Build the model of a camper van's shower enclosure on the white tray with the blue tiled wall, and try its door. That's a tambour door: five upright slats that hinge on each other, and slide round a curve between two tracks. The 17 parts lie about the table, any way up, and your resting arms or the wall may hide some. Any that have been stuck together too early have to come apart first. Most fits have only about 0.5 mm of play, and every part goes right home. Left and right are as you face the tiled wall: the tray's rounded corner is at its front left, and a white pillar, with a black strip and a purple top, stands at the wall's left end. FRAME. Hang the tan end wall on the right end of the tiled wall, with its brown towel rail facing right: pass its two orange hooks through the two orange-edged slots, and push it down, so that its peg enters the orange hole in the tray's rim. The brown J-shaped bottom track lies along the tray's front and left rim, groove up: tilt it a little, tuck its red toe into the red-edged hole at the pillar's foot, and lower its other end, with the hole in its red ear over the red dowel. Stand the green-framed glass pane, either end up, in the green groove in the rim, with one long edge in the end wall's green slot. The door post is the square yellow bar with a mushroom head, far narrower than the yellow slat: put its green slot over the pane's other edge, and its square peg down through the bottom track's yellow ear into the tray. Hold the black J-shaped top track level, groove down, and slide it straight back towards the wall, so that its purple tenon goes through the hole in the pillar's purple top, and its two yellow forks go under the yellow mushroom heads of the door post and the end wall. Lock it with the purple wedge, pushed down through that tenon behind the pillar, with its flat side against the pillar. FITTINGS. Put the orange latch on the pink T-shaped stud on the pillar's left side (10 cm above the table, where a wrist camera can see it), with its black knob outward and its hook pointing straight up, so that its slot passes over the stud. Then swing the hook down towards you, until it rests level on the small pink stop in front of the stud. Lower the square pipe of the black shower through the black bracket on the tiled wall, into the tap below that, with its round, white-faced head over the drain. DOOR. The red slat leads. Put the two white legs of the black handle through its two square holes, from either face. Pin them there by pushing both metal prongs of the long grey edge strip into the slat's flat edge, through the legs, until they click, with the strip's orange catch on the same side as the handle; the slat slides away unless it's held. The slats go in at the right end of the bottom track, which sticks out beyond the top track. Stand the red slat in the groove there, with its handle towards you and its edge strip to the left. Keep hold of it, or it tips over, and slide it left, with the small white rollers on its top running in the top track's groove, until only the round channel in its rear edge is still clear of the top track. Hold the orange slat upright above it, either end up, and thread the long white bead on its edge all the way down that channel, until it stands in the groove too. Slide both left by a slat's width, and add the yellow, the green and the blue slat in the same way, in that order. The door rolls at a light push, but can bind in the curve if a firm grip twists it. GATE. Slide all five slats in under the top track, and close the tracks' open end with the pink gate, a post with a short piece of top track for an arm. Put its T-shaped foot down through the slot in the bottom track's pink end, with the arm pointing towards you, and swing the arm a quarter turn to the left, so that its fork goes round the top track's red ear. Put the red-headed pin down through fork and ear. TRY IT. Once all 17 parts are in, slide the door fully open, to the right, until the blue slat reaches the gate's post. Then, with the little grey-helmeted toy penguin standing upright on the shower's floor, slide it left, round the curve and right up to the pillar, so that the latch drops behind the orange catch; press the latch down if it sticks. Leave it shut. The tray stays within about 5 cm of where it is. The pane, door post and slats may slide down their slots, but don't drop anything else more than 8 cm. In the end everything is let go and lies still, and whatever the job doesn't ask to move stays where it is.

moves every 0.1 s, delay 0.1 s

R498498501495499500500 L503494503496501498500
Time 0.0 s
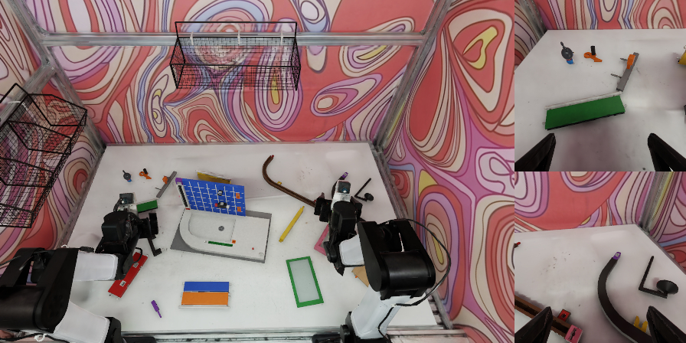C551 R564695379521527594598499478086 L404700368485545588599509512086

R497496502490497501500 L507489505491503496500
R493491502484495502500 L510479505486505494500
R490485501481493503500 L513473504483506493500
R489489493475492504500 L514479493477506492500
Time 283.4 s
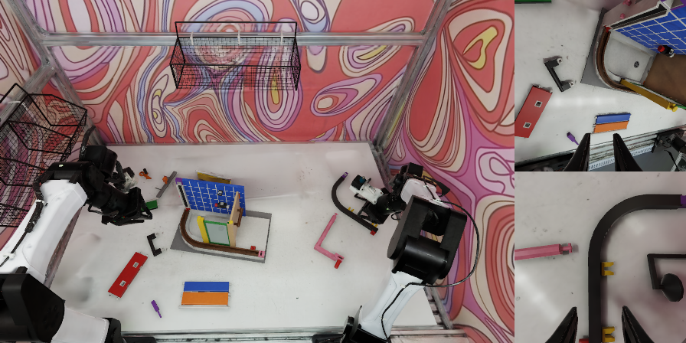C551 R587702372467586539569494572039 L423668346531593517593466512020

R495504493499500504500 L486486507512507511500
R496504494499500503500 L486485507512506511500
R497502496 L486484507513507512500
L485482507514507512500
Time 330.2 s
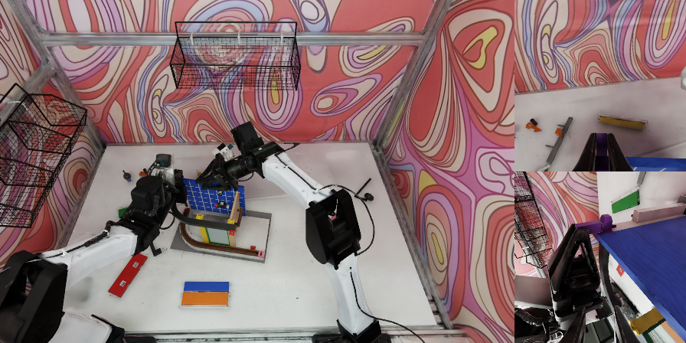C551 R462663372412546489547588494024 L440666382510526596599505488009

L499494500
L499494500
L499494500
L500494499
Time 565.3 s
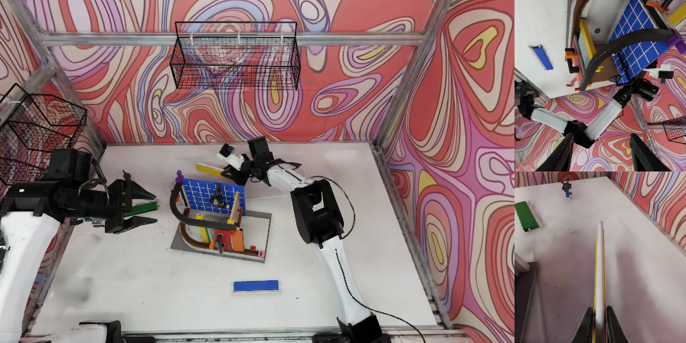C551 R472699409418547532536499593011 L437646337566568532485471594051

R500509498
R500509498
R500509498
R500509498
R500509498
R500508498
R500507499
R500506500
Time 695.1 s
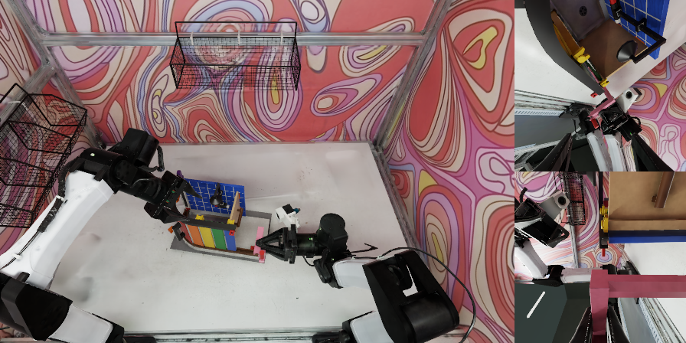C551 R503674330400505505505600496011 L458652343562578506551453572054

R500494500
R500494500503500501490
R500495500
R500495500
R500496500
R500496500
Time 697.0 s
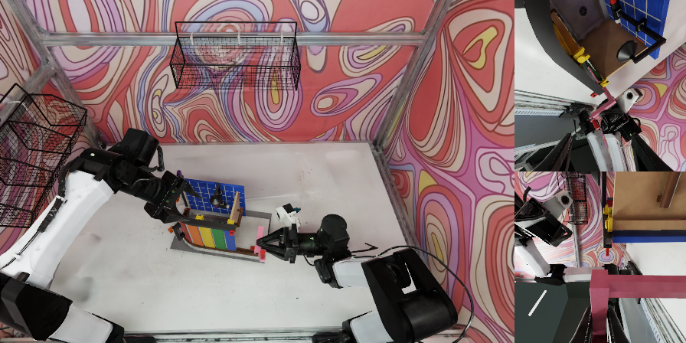C551 R504673330400503504503600497011 L458652343562578506551453572054

R501511500
R501511500
R501509500
R501509500
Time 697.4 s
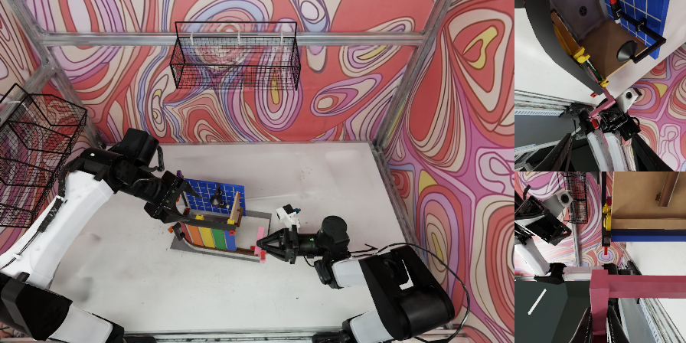C551 R504674330400503504503600498011 L458652343562578506551453572054

R501509501
R501509501
R501508501
R501507501
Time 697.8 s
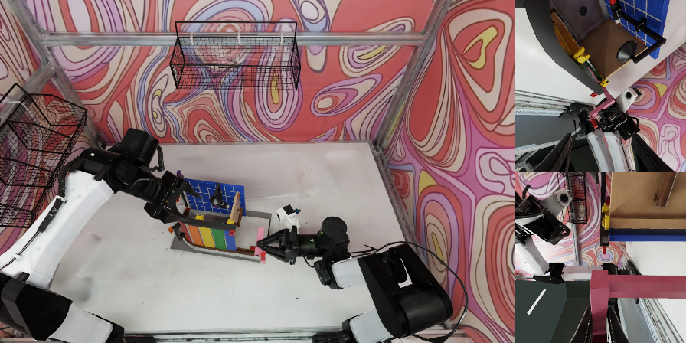C551 R504675329400503504503600498011 L458652343562578506551453572054

R501505501
R500505502
R500504502498502500490
R500503502498502500490
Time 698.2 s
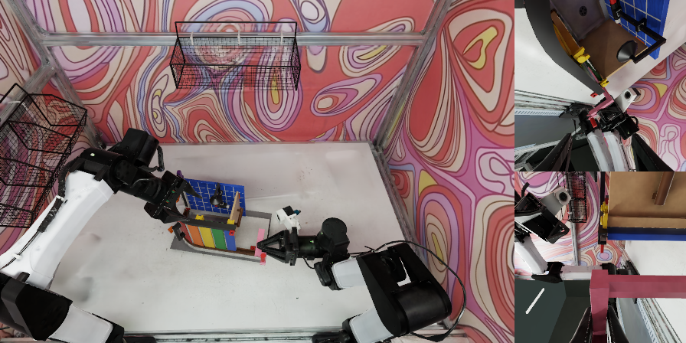C551 R504676329400503504503600499011 L458652343562578506551453572054

R500502502
R500500503
R500500503
R500500502
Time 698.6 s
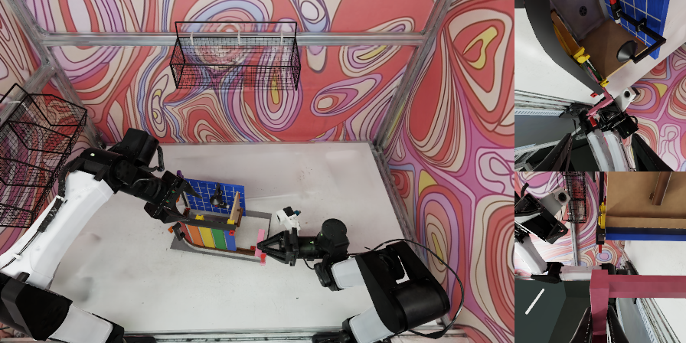C551 R504676329400503504503600499011 L458652343562578506551453572054

R500500502
hold
hold
hold
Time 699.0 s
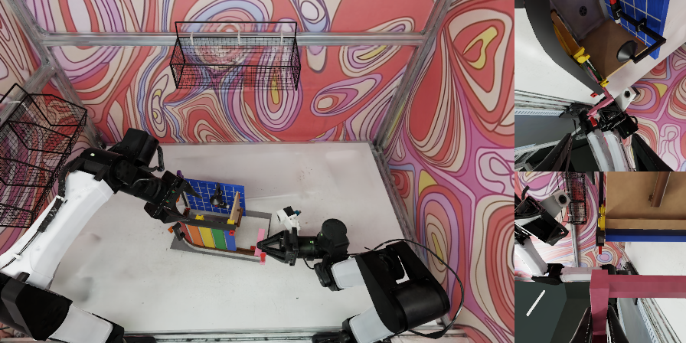C551 R504676329400503505503600498011 L458652343562578506551453572054

hold
R499501499500501500490 L502501499503504501500
R497501498500502500490 L504501497506508502500
R496501499500506500490 L506502496511514504500
R495501500500510500490 L507503495515517505500
R495501501500513500490 L507503495518520506494
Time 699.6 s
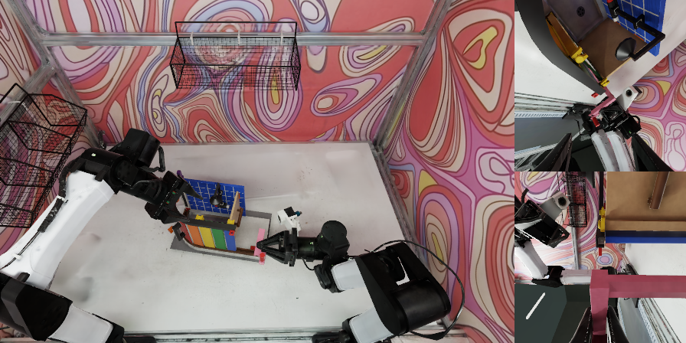C551 R504676329401503511503600498011 L459652342561579506558450565054

R495501502500514500490 L506502496519521506494
R495501503500513500490 L505502496520521506495
R495501503500513500490 L505502496520521506500
R494501504500516501490 L506502496521522506500
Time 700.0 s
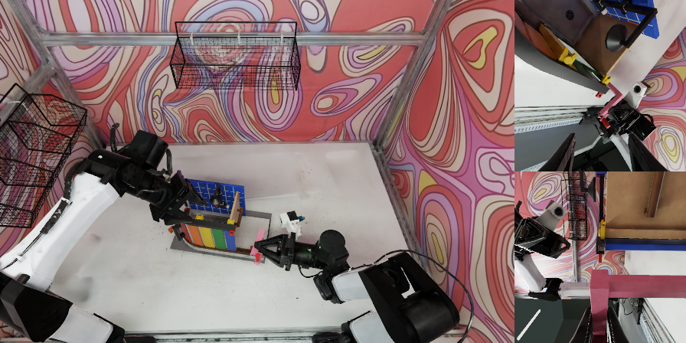C551 R502676329404502527502600499011 L462653341558581506573445542047

R494501505500519501490 L506501496521522505500
R493500507499522501490 L505500496521522505495
R494500509499524500490 L505500496521522505495
R494500510498525500490 L505499497521522506495
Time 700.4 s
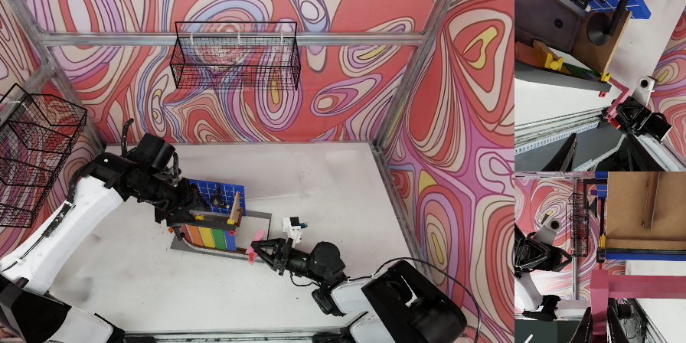C551 R500676329411501545501600499011 L464654339556583507580444520043

R495500510498525500490 L506500497521522506500
R495500510499525500490 L505500497521522506500
R496500510499525501490 L505500497521523505500
R497500512499526501490 L505499497521523505495
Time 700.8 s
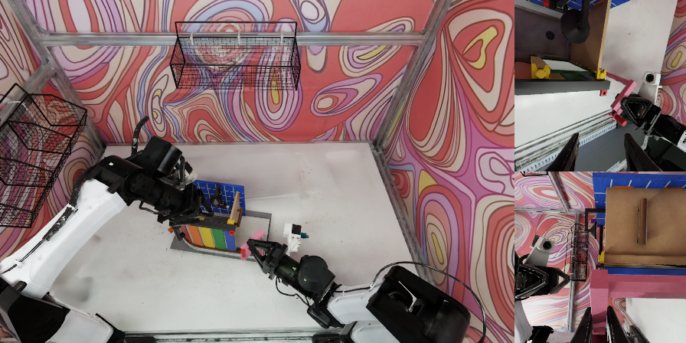C551 R497676330428502569501600499011 L466654337553584509585448491040

R498499512498526501490 L506499497521523505495
R498499513498526501490 L506499498521523505495
R499500513499525501490 L506499498521523505500
R500500512499526501490 L506499498521523505500
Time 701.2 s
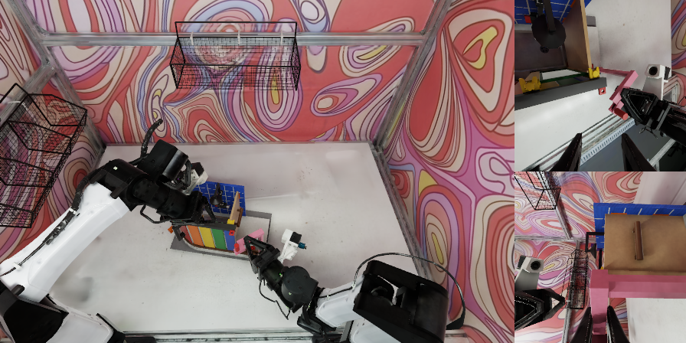C551 R495676332449502586501600498011 L469655336551585510582455465034

R500499511499525502490 L506499498521523505500
R500499511499524501490 L506499498520523505500
R500500511499524501490 L506499499520523506500
R500499507500516501490 L507499499520523506500
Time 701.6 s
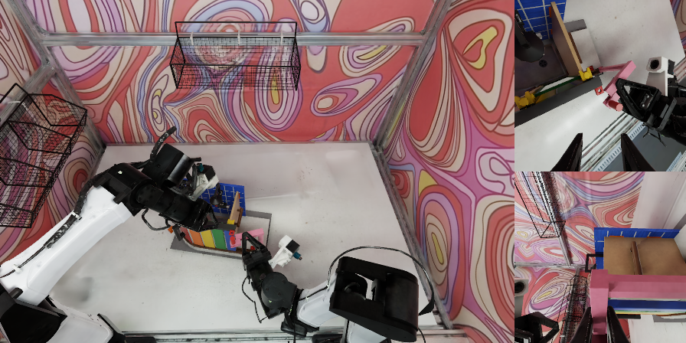C551 R494676334471502596500600498011 L471655335549586512576465445034

R500500504500509501490 L508500498520523505500
L508501499520523505500
R498500501 L508501499520523505500
R496500501 L509502500520523505500
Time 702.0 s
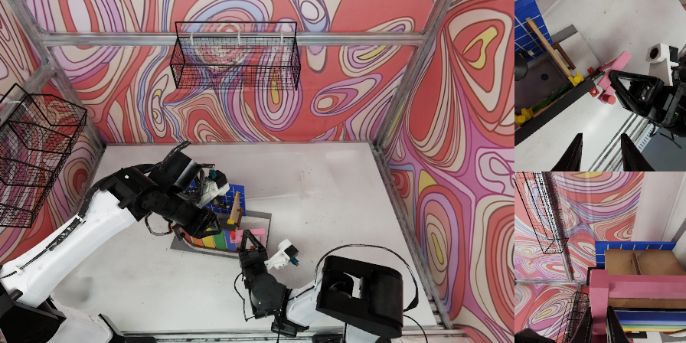C551 R494676335480501598497600498011 L474657333546587514561480424034

R495501500500497497490 L511502500520523505500
R495501500500497497490 L511505502517519505500
R495501500500497497490 L510505503514515504500
R496501500500497497490 L508505505511511503500
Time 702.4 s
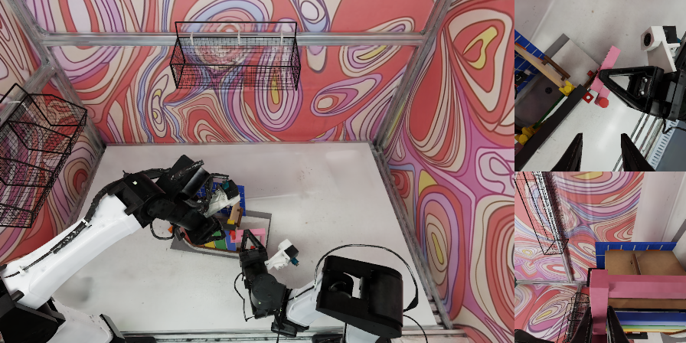C551 R494676335480501598497600498011 L477658331545588517547492412034

R496501500500497498490 L508507505509509502500
R497501500 L509508505508508502500
R498500500 L509509504508508502500
L510509504507507502500
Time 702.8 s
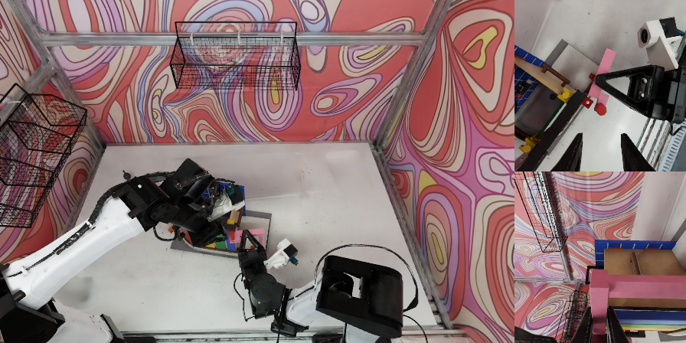C551 R494676335479501598500600499011 L478660331544588518541498409034

L508507505506505502500
L506505505504504501500
L505504505503503501500
L504503504503502501500
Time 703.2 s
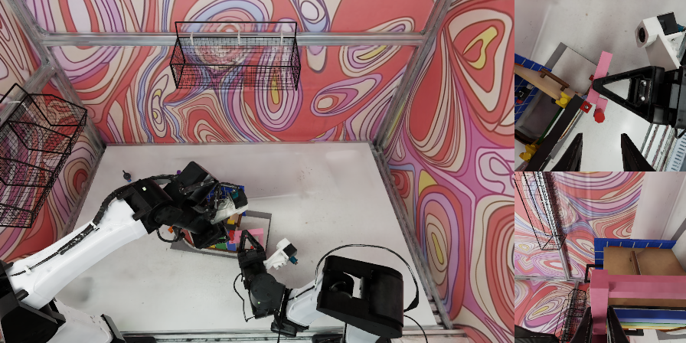C551 R493676335478502597501600498011 L479661331544588519539500408034

L504503503503502500500
L504502504503502500500
L504502503
L503502502
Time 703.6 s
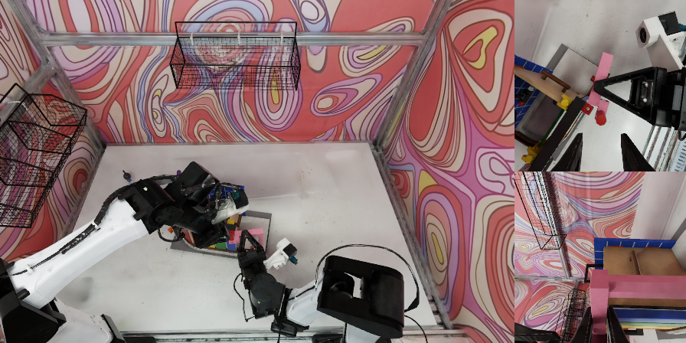C551 R493676335478502597501600498011 L480661332544588520538502407034

L502502501
hold
hold
hold
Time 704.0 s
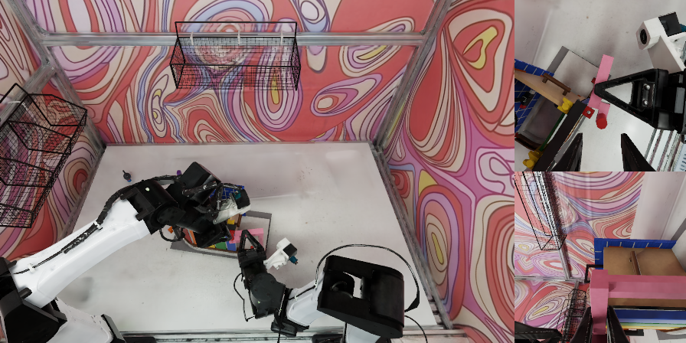C551 R493676335478502598500600498011 L480661333544587520537503407034

hold
L502507500
L504512501
L504512501
L505510502
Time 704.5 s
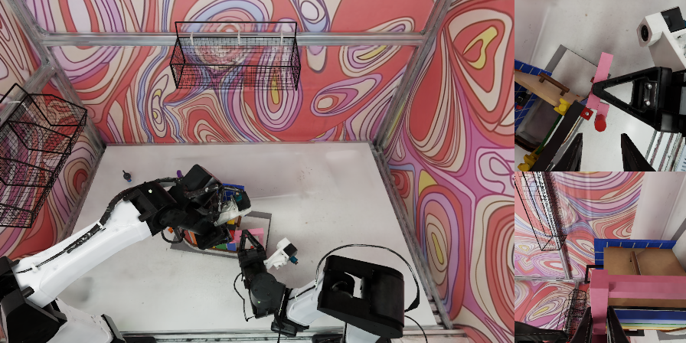C551 R493676335478502598500600498011 L481665332543588519537502407034

L505508503
L505507503
L504505503
L504504503
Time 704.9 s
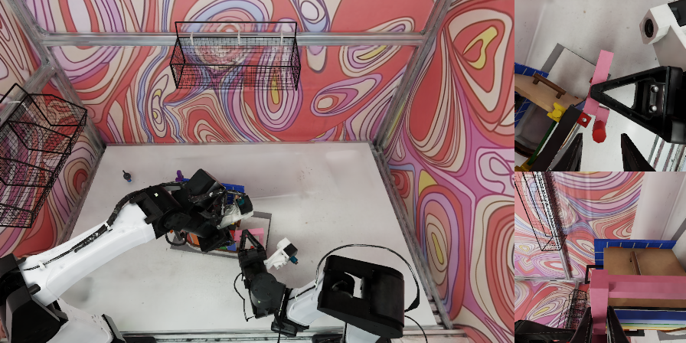C551 R494676335478502598500600498011 L482668333543588520536503407034

L504505503
L505506503
L505507503
L504504502
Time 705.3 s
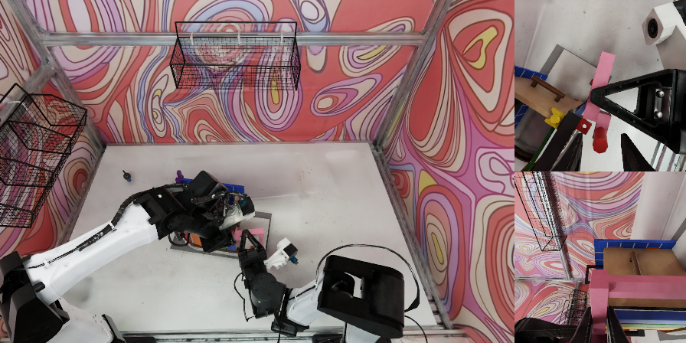C551 R494676335478502598499600498011 L483670333544588520536503407034

L502501501
hold
hold
hold
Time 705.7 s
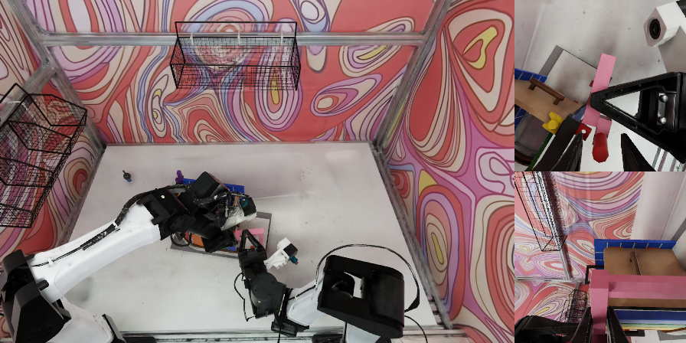C551 R494676335478502598499600498011 L483670334544588520536503407034

hold
L500500500499499500494
L500500500499499500494
L500500500499500500488
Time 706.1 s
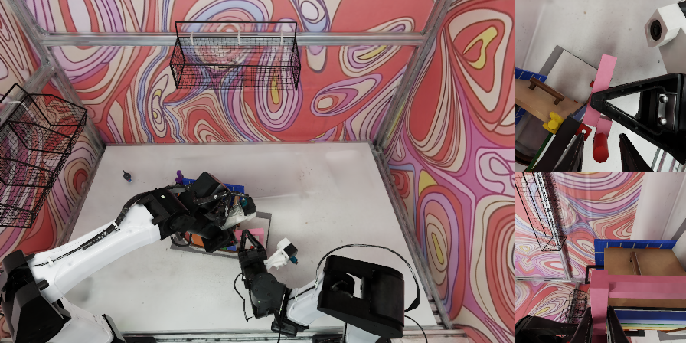C551 R494676335478502598499600498011 L483670334544588520537503407026

L500500500499500500488
L500500500500500500488
L500499500500500500490
L500499500500500500492
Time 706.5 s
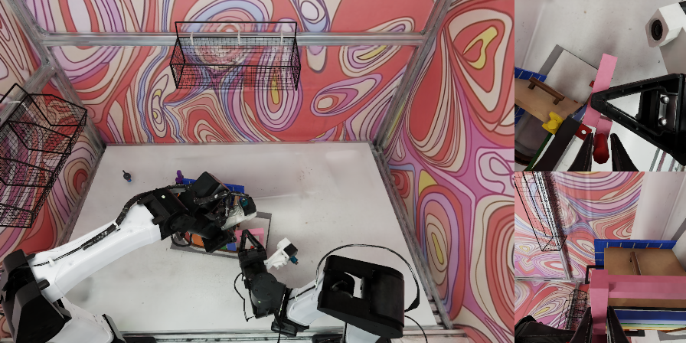C551 R494676335478502598499600498011 L483670334544588520537503407012

L500499500500500500493
L500499500500500500495
L500499499500500500495
L500499500500500500504
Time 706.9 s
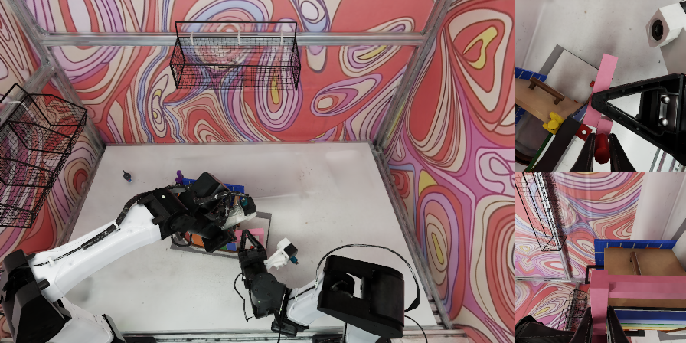C551 R494676335478502598499600498011 L483670334544588520537503407012

hold
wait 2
L499496500
L499492501
L499489501
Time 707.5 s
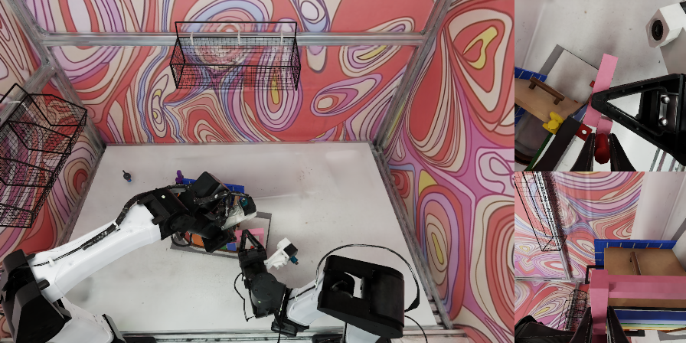C551 R494676335478502598499600498011 L483670334544588520537503407012

L499488500
L499489500
L500489499
L500487499
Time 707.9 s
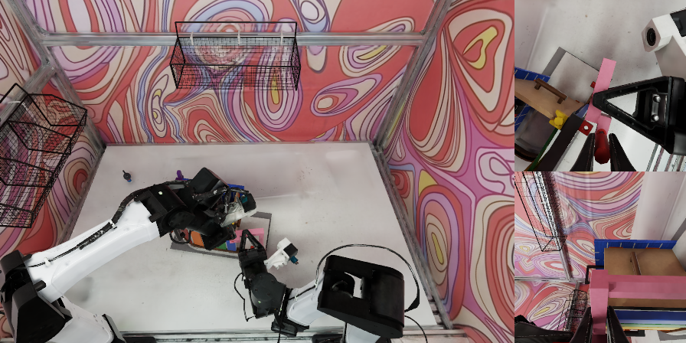C551 R494676335478502598499600498011 L484666334544588520537503407012

L499485499
L499489499
L499494499
hold
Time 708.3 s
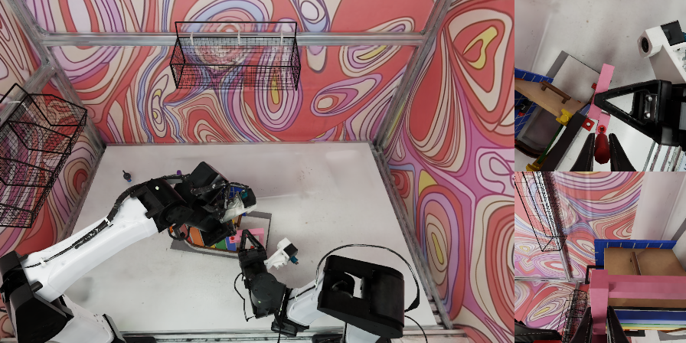C551 R494676335478502598499600498011 L484662334544588520537503407012

hold
hold
L501498500
L501498500
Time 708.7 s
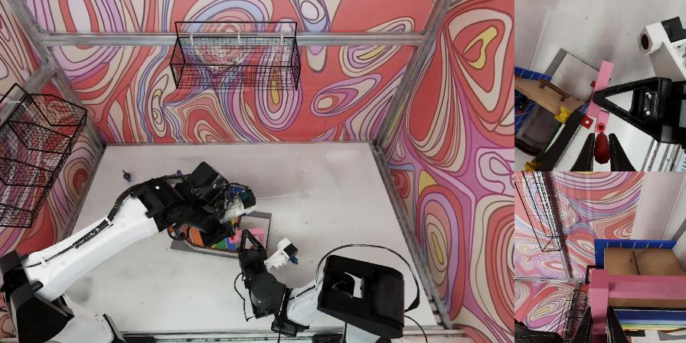C551 R494676335478502598499600498011 L483663334543588520537503407012

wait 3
R500500501500501500490 L500500503
R500500501500502500490 L499500505
R500500501500504500490 L499500507
R500500502500505500490 L498500508
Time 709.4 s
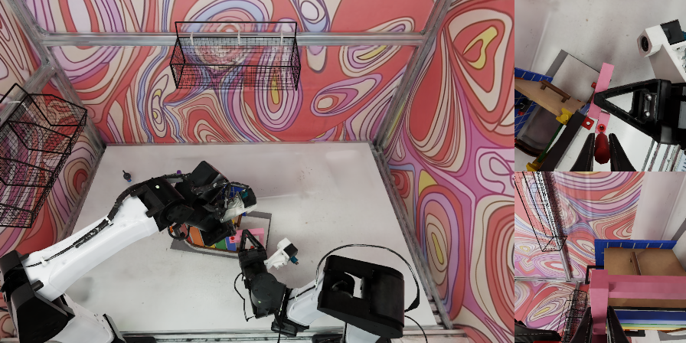C551 R494676336479501598499600498011 L484662335544588520537503407012

R500500502500505499490 L497500509
R500500502500505499490 L497500509
R500500502500505499490 L497500509
R500501502500505499490 L498501508
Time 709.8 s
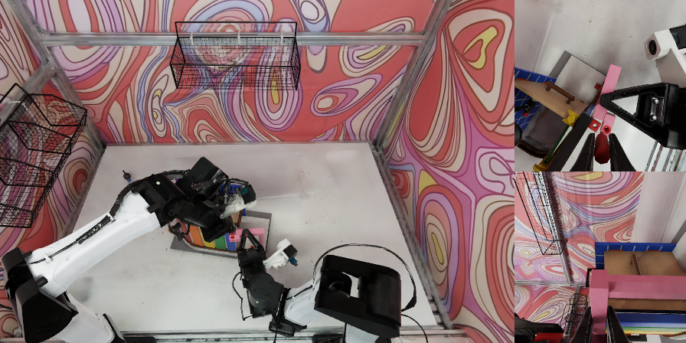C551 R494676336483501599499600498011 L483662337544588520538503407012

R500501502500505499490 L498501506
R500501502500505499490 L498501503
R500501502500505499490 L498501502
R500501502500505499490 L498501501
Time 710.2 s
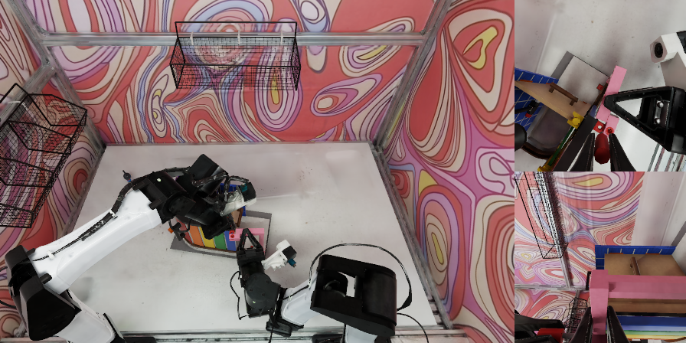C551 R494676336487501599498600499011 L483662338543588520537503407012

R500500502500505499490 L498501501
R500501503499505499490 L498500501
R500501503499505499490 L498500501
R500501503499505499490
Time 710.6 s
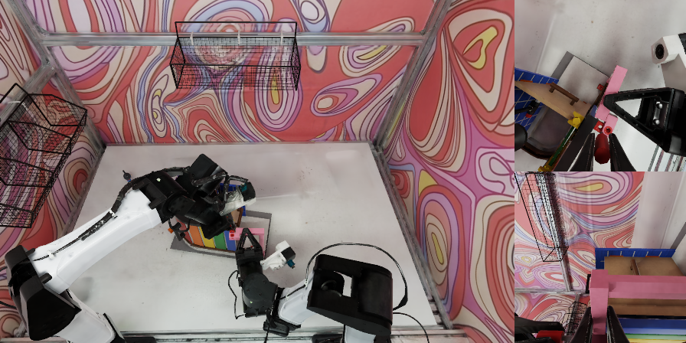C551 R493676336490501600499600499011 L483662338544588520537503407012

R500501503500506499490
R500501503500506499490
R500501503500506499490
R501501502499505500490
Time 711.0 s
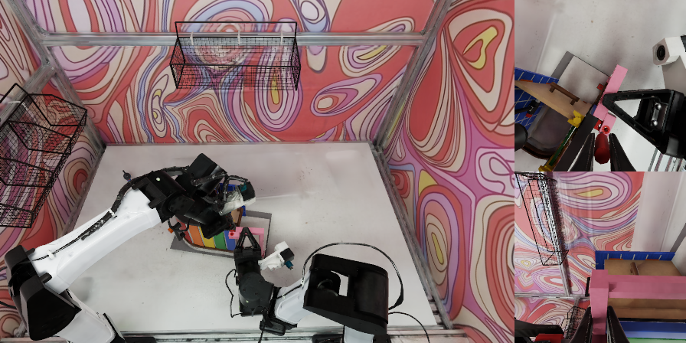C551 R493676337495501600499600499011 L483662338544588520537503407012

R501501503499505500490
R500501503499505499490
R500501503500505499490
R501501502500505499490
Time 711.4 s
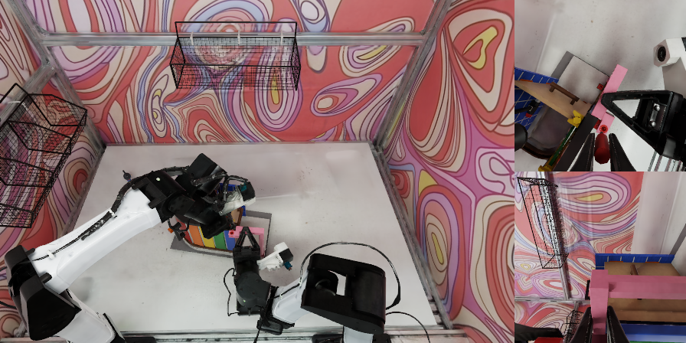C551 R493675337499501600499600499011 L483662338544588520537503407012

R501501502500504500490
R500501502
R500501502
hold
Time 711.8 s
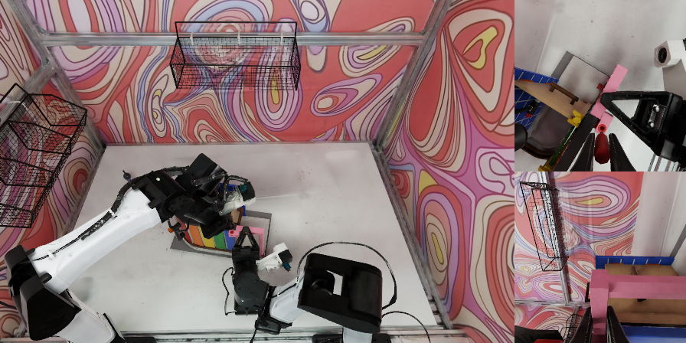C551 R493675337501501600498600499011 L483662338544588520537503407012

hold
hold
hold
hold
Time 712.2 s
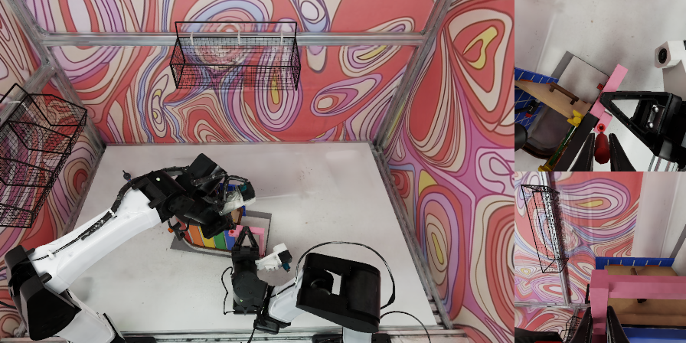C551 R493675338502501600498600499011 L483662338544588520537503407012

hold
R500502502 L500503501
R501502503 L500506501
R501502503 L500506501
R501502503 L500509501
R502502503 L500511501
R502502503 L501510501
